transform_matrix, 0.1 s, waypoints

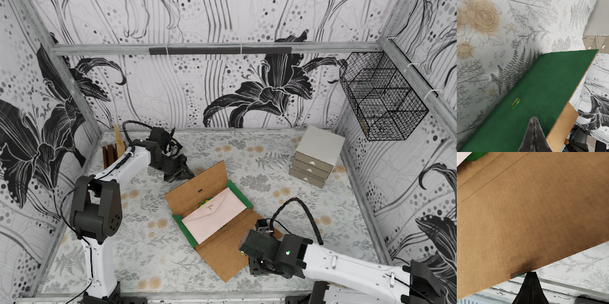R 115 -130 91, 24 18 -95, 12 -98 -15, 0. L 415 94 117, 6 -69 -72, 5 -72 69, 0. Camera -117 -38 910, 63 0 -78, -1 -100 0
right matrix: 0.963 0.118 0.242 0.115 0.076 -0.981 0.176 -0.130 0.258 -0.151 -0.954 0.091; gripper: 0.000
left matrix: 0.997 0.054 0.055 0.415 0.077 -0.721 -0.689 0.094 0.003 0.691 -0.723 0.117; gripper: 0.000

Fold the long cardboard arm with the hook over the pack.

right matrix: 0.962 0.128 0.241 0.116 0.086 -0.980 0.178 -0.129 0.259 -0.150 -0.954 0.089
left matrix: 0.995 0.087 0.049 0.361 0.098 -0.736 -0.669 0.058 -0.022 0.671 -0.741 0.120
